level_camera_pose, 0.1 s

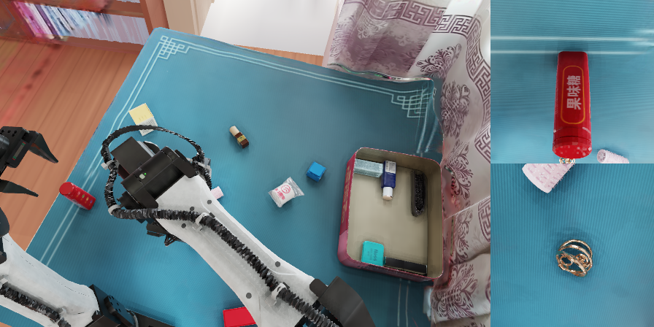R -102 599 141, -1 100 0, 98 1 -22, 64. L -384 567 237, 36 93 -10, 28 -1 96, 67. Camera 699, 0 91 42, 100 0 0
R475650285499600500598501478064 L404642309536593490528499596067

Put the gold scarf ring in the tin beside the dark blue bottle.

R473654287497600502597503478063 L404642309536593490528499596068
